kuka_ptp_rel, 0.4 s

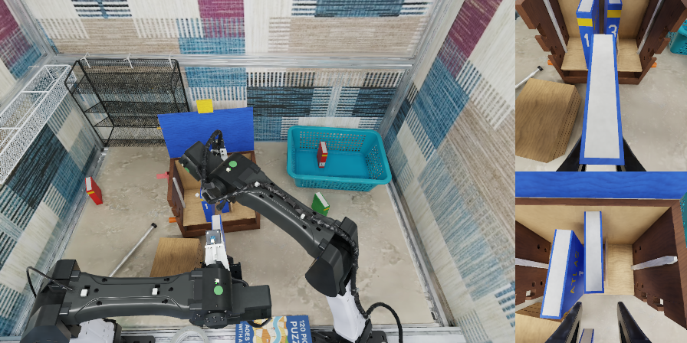R joints 52 114 122 -69 26 38, 352 20 243, 60 7 -80, 11 -99 0, 34. L joints -85 95 80 -77 -54 -93, 165 25 194, 80 9 -60, 11 -99 0, 24. Camera -115 -61 876, 63 -1 -78, -2 -100 0

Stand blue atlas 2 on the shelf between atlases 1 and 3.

R: PTP_REL {A1 -1.10, A2 1.96, A3 -2.95, A4 5.10, A5 -0.45, A6 -1.65}
R: GRIP(33.8)
L: GRIP(0.0)
